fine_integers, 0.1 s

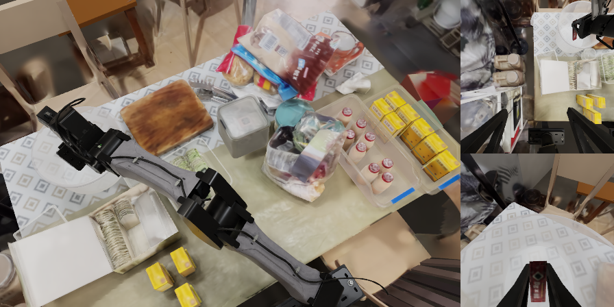R 602 104 93, 67 38 -64, 50 -87 0, 25. L 280 291 306, 47 1 -88, 1 -100 -1, 92. Camera 76 -56 828, 38 -21 -90, -48 -88 0
60248,10363,9322,-25710,-6819,-12053,2542,27960,29126,30625,-30423,-90,-7541,9200

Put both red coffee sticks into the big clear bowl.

60475,10470,6844,-25933,-6911,-11694,0,27957,29128,30629,-30425,-92,-7544,9200
